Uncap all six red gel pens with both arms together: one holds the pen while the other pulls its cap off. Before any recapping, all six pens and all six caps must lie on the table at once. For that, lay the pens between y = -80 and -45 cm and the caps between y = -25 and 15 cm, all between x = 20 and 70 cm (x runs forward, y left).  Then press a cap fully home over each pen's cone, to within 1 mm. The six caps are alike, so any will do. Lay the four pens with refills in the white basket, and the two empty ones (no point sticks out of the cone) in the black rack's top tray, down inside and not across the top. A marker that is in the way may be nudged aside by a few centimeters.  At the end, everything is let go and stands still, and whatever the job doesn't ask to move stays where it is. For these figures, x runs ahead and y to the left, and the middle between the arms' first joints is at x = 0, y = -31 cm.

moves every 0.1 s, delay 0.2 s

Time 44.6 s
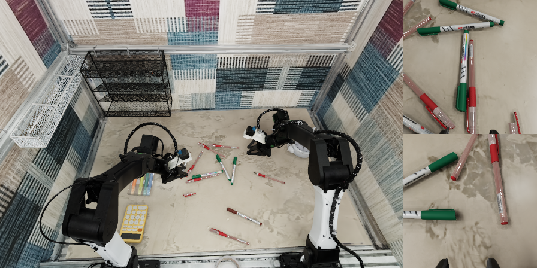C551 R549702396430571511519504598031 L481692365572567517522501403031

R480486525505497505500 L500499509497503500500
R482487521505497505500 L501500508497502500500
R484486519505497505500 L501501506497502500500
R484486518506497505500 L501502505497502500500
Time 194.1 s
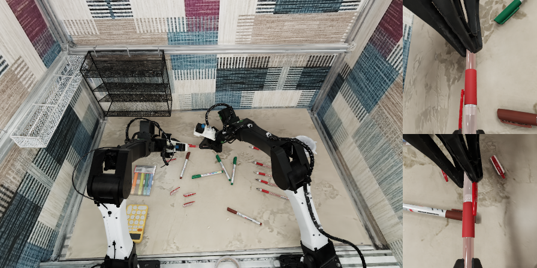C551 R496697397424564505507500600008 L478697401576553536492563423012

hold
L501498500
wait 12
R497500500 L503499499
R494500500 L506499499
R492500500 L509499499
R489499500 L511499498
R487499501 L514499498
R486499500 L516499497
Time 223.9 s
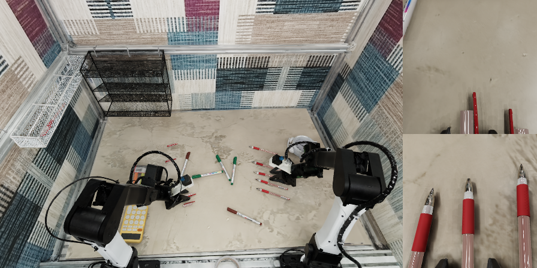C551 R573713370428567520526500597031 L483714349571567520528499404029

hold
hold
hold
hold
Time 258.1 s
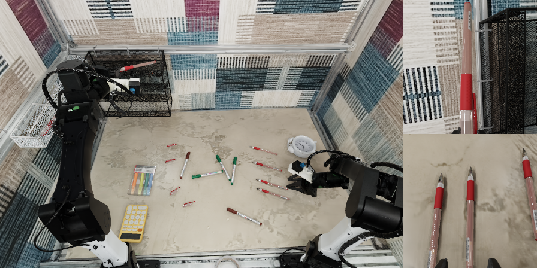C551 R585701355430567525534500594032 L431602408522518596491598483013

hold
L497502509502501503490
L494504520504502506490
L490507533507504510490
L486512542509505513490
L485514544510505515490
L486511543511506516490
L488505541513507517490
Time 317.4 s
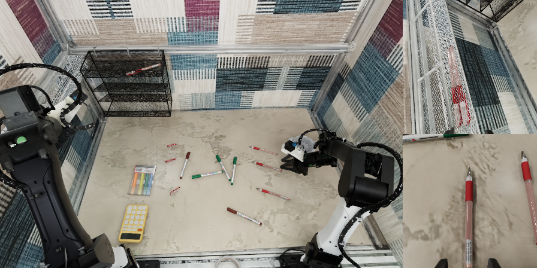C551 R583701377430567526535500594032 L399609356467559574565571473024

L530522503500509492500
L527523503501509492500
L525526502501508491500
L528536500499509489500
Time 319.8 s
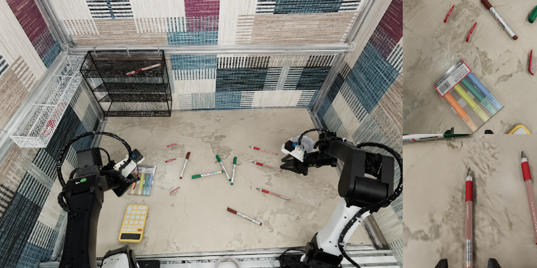C551 R583701377430567526535500594032 L438671350531575558568525431024

L526529497498508489500
L526529498497508489500
L527531498497509488500
L530536495496509487500
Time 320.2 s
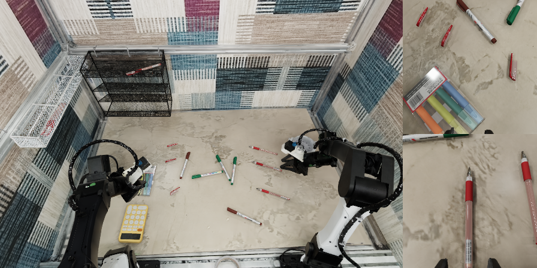C551 R583701377430567526535500594032 L444681348541574553564518425024

L526531495497508489500
L524524496498507490500
L521519498499507490500
L520519497498506491500
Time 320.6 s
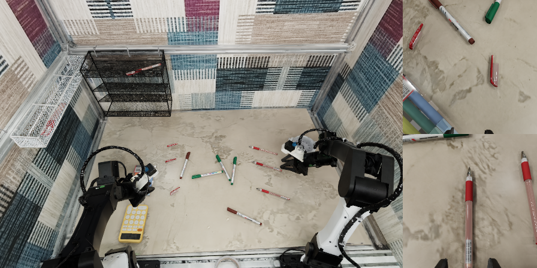C551 R583701377430567526535500594032 L450692347550573546560509420024

L519518495498506491500
L518515495498505492500
L516512495499504493500
L515511494498504493500
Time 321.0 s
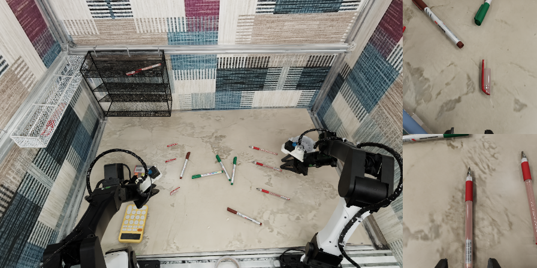C551 R583701377430567526535500594032 L454697348556571543557505418024

L514511493498504493500
L513511493497504493500
L514512492497504494500
L513509492497504494500
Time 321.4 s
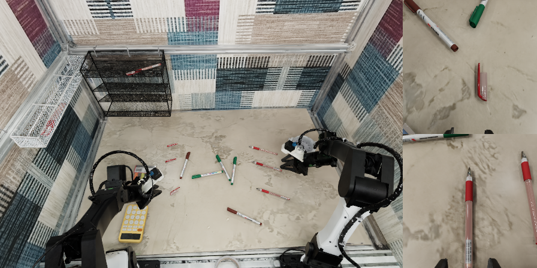C551 R583701377430567526535500594032 L455699348558569542555504417024

L511507492497503495500
L509505492497502495500
L509505492497502496500
L509505491497502496500
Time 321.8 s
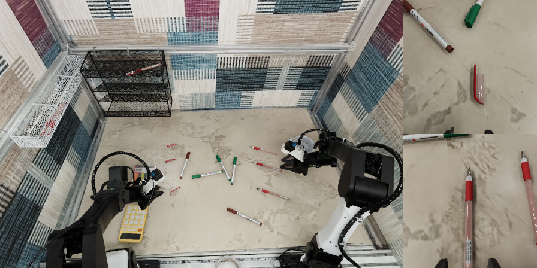C551 R583701377430567526535500594032 L457701348560569541554503416024

L509505491497502496500
L507504492497502496500
L504502496498501497500
L502500498
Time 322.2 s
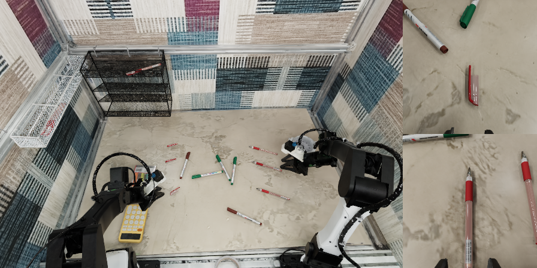C551 R583701377430567526535500594032 L458702346562568539553501415024

hold
hold
hold
hold
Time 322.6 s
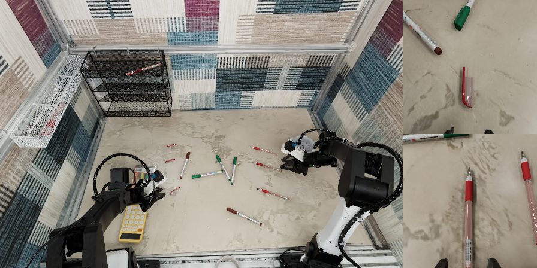C551 R583701377430567526535500594032 L459702346563567539553499415024

R488508505 L510508507500500501512
R478514508 L518514513500500501512
R472518510 L522518517500499501507
R474517507 L512513519502496502500
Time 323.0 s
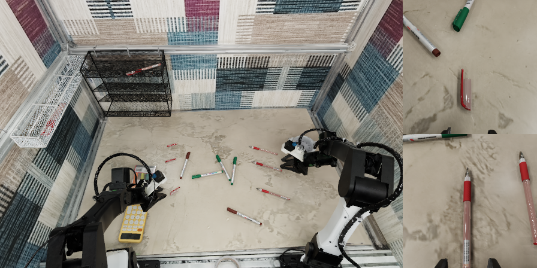C551 R582702379431567528536499593032 L463704346565567536550497414035

R482519507 L504511520504495503500
R488522505497502500500 L501510519504495503500
R489525503496502500500 L501512516503496503500
R488526501496501500500 L501511513503497503500
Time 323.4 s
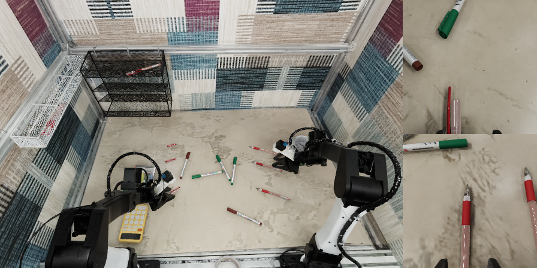C551 R576704381431566528535497594032 L467708349566567535551496414035

R490523499496501500500 L500508512504497503500
R493522498496501500500 L498507511504497503500
R495522498496500500500 L497508509503497503500
R496523497496500500500 L496509508503498503500
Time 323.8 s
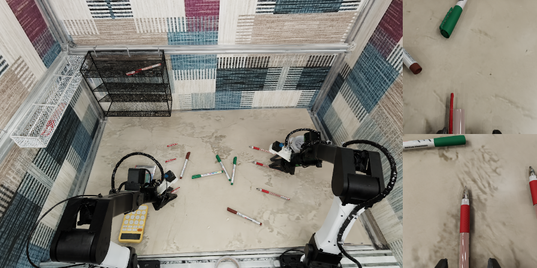C551 R573707382431566528536497593032 L469712350565567536551496414035

R496524495496500500500 L496510507502498503500
R495521495496500500500 L496508506502498503500
R495518495496500501500 L496505506503498503500
R495516496496500501500 L496502506503498503500
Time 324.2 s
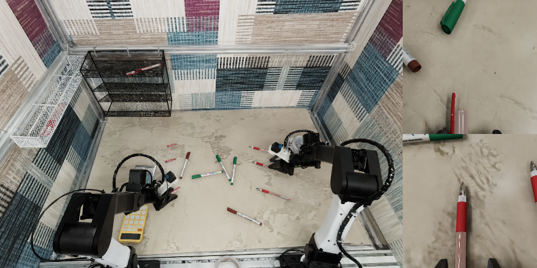C551 R574710382431567529536497593032 L469714351565567536552496414035

R495515495496500501500 L496502506502498503500
R495514494495500501500 L496502506502498503500
R495514493495499501500 L496502506502498503500
R495514493495499501500 L497502505501498502500
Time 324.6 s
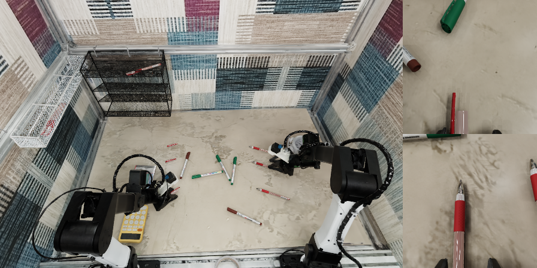C551 R574710383431566529536496593032 L468714351565567537552497415035

R495512494496500501500 L498501503
R496507496 L498501501
R498502499
hold
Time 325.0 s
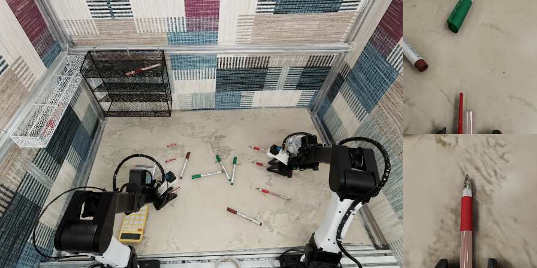C551 R572713381430567527536500593032 L468714352563567539553499415035

hold
R501502499
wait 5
R501499499499500499468 L499499500500500501465
R501497499499499499468 L499498500500500501465
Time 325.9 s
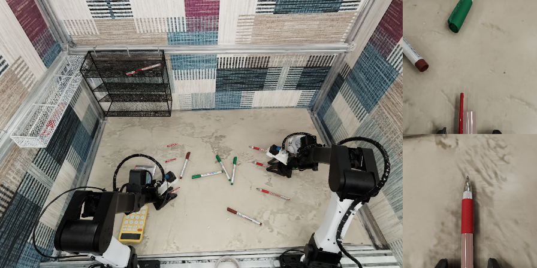C551 R572713381430567527536500593032 L468714352563567539553499415035

R501495500500500499487 L501496498499501500485
R501493501500500499493 L501495498499501500488
R501492501500500499493 L501493498500501499488
R501490501500500499493 L502492498501501499488
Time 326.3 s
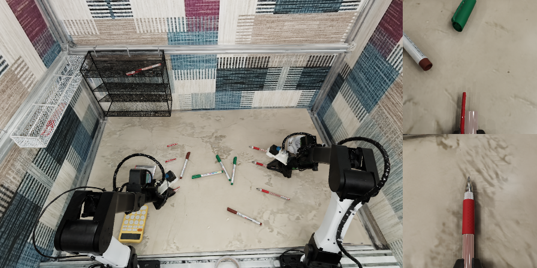C551 R572713381430566527536501593008 L467715353562568539554499416013

R501488501 L502489499
R501486501 L503487500
R501469501 L503472501502502498490
R501453501 L504458503503502498490
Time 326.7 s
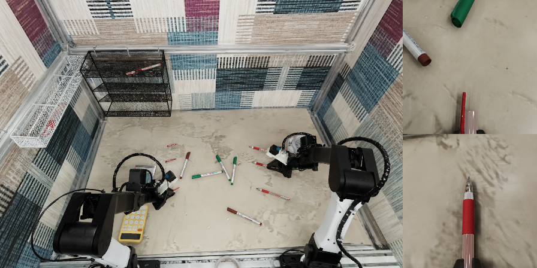C551 R572713381430567526536501593008 L467714351561570538554498416013

R490446498502498499493 L506455503508506499490
R479443495505496500493 L507463499512510500490
R478455494504496501493 L507481492509510501490
R473469489502496501493 L508489491509511501490
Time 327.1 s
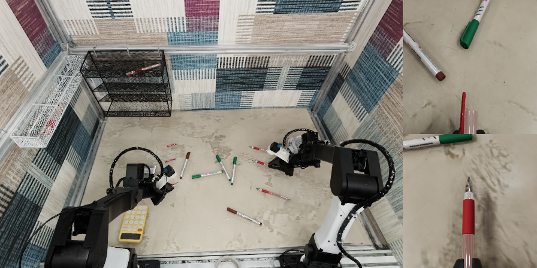C551 R570705379431568524534502594008 L467703354561568542553504416013

R470480486501496501493 L510489493512512501490
R463484482502495501493 L511489494514514502490
R471483489504496501493 L510490495512512501490
R473481493505497501493 L510490496514512501490
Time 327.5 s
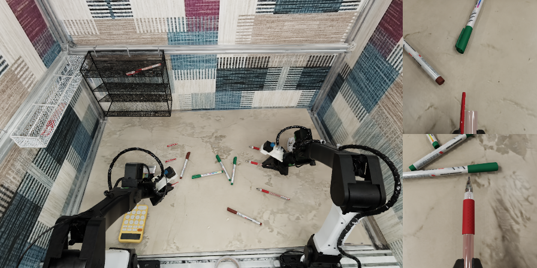C551 R560702373430569517528505596008 L467702352561568541547510412013

R471481494506497502493 L510490496515513500490
R465482489506496502493 L511489496517514501490
R471482493506497502493 L511488499515512500490
R471481495506498502493 L512486499516513499490
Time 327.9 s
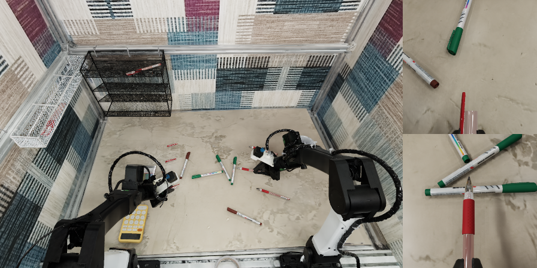C551 R550702367429569512522506597008 L468702351561567541540519410013

R470481496507498502493 L512487498517514499490
R463481491506496503493 L512487497518515500490
R470481495506497503493 L512487497515513499490
R471480497506498503493 L513485498516513499490
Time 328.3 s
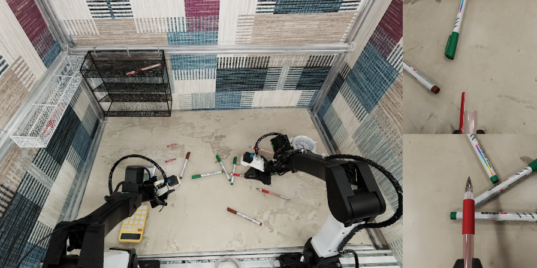C551 R539702361429570507516506599008 L469702350562565543532528410013

R469481496506498503493 L513485497517514499490
R462481491506496503493 L513486495518515499490
R469480494506497504493 L513487496515514498490
R470480496506498504493 L513486497515514499490
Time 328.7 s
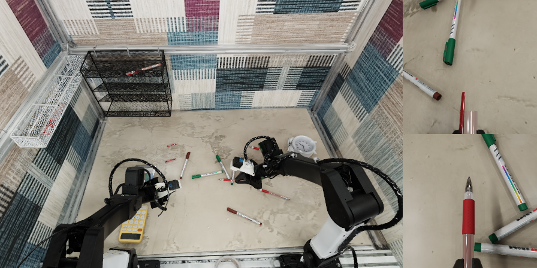C551 R529702356429570503510506599008 L470701350564563544524538411013

R468480495506498504493 L513486497516515499490
R462480493506497504493 L513486496517515499490
R467480494506497505493 L513487495515514499490
R472480499506499505493 L512487495514513498490
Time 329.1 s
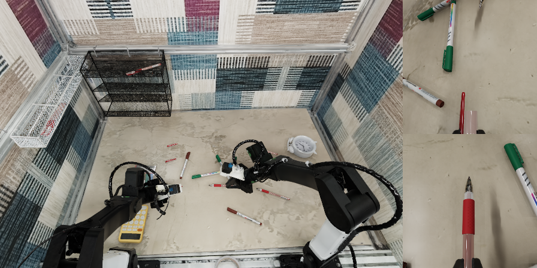C551 R520702350429571499504505600008 L471700350565561544516546413013

R476481503506500505493 L512486496514512498490
R476482502505499505493 L512487496513511498490
R477482502505498505493 L511487496512511498490
R480483505505499505493 L511488496511510497490
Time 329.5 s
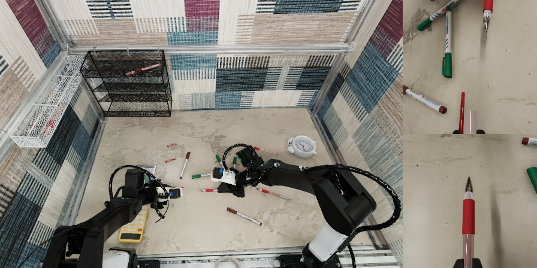C551 R513701346429570497501504600008 L472699349567560545509553416013

R481483507505500505493 L510488496510509497490
R482482508505500505493 L510489496509509497490
R481481509505500505493 L510488496509509497490
R482481509505499505493 L510488496509509496490
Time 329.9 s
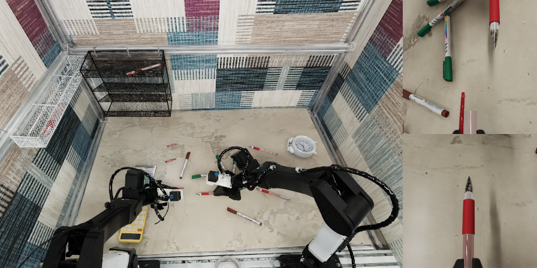C551 R510702343429571496499505600008 L472699349567559545505557418013

R481481509505499505493 L510488496509508496490
R484482509505500505493 L510488496508508496490
R487482510505500505493 L509489496507507496490
R489482511504500506493 L509488497506507496490
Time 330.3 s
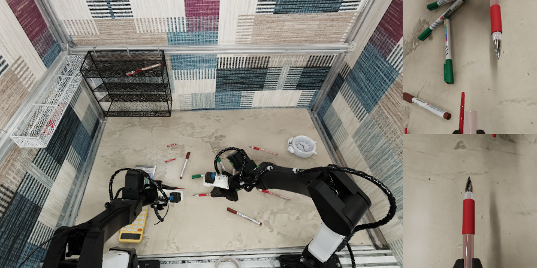C551 R507701342430571495498505600008 L473699349568558545503559419013

R490482512504500506493 L509488497506506496490
R490482512504500506493 L508490497505505497490
R490481512505500506493 L506494498503504498490
R491482510504500505493 L503497498
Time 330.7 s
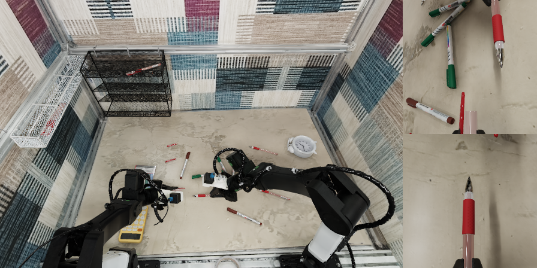C551 R507701342430571495498504600008 L474697348571554545501562422013

R494487506503500504493
R497492502
R499495500
R500496500
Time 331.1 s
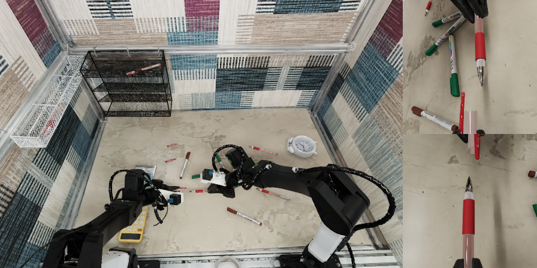C551 R505698345427568498498501600008 L475696348573553544500564423013

R500497499
R500497499
R500497500
R501497500
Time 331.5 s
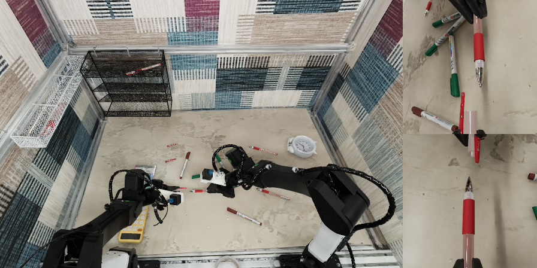C551 R504698345427568498498501600008 L475696348573553544500564423013

R501498500
hold
hold
hold
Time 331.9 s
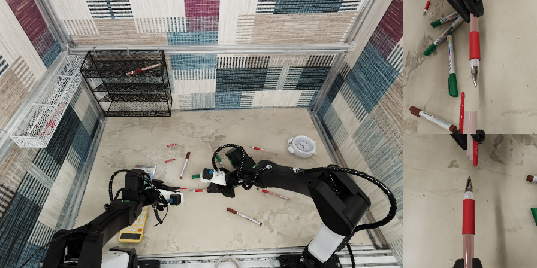C551 R504697345426567498498500600008 L475696347573553543500563422013

L499500502
L499500502
L499499502
L499499502
L499500502
L499500502
hold
R498501500499500501493
R495500500
R493500501499500502493
R491500501
R489500501
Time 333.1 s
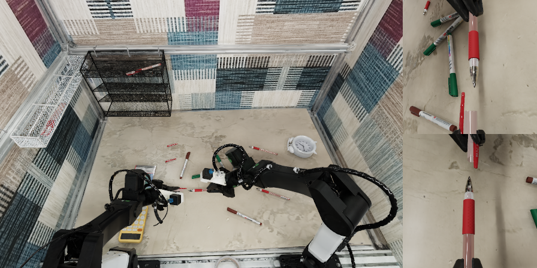C551 R504696345426567498498500600008 L475696347573553543500563422013

R489501500
R490502501
R492503502
R493503503
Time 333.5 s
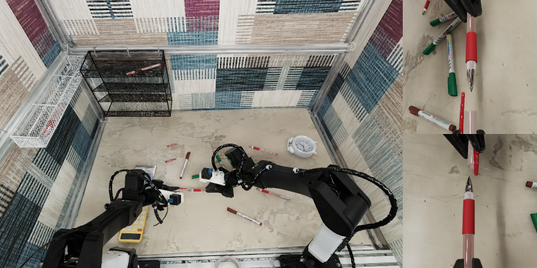C551 R503696345425566498498500600008 L475696347573554543500563422013

R494504503
R494504503
R495504502
R497503501
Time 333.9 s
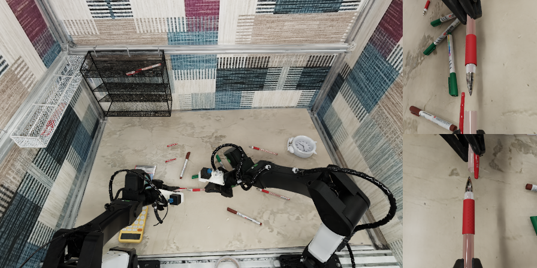C551 R502696345425566498498501600008 L475696348573553543500563422013

hold
hold
hold
hold
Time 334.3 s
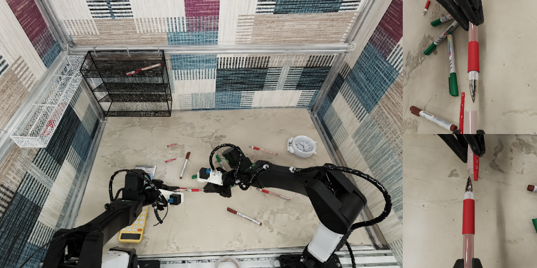C551 R501696345425566498498501600008 L475696348573553543500563422013

R499500501
R498500501
R495501501
R493501501
R491501500500499501493
R491502500500499502493
R490502500
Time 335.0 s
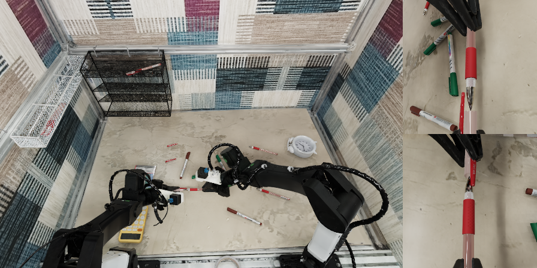C551 R499697346425566498497501600008 L475696348573553543500563422013

R490501500
R493500500
R494500499
R493500499 L502499499
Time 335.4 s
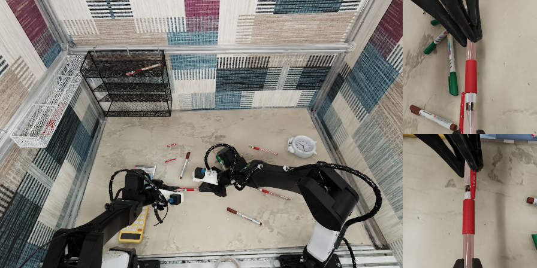C551 R496697346424565497497501600008 L475696348572554544500563422013

R492500499 L502499499
R491500499 L501499499
R491500499
R494500499
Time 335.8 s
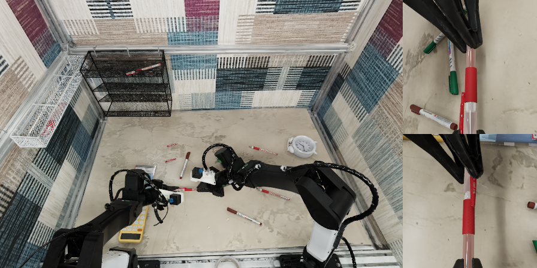C551 R494697346424565497497501600008 L475696348572554544500563423013

R496500499 L501498499
R497500499 L502498499
R497500499 L502498499
R497500499 L502498499
